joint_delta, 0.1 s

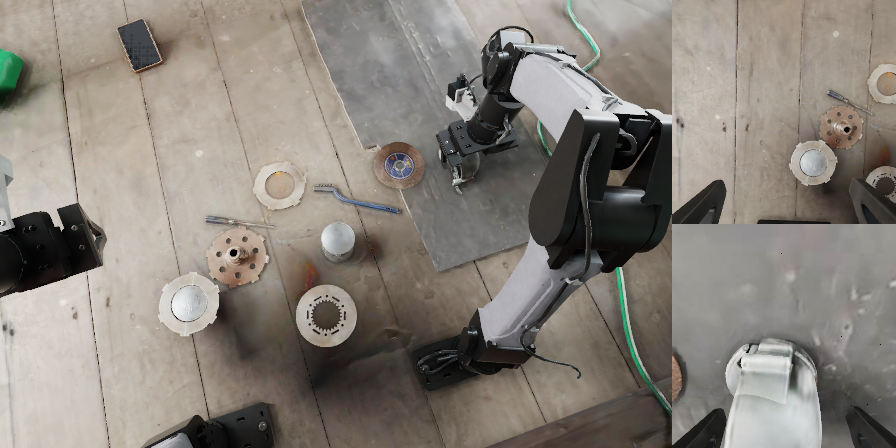R joints -21 114 83 -59 0 -22, 343 -360 25, -1 1 -100, 1 -100 -1, 88. L joints 9 79 95 -83 4 6, 283 265 266, 38 1 -93, 4 -100 1, 92. Camera 88 -11 688, 29 -9 -95, -30 -95 0

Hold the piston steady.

R497476561424512502504 L479528472483462418500
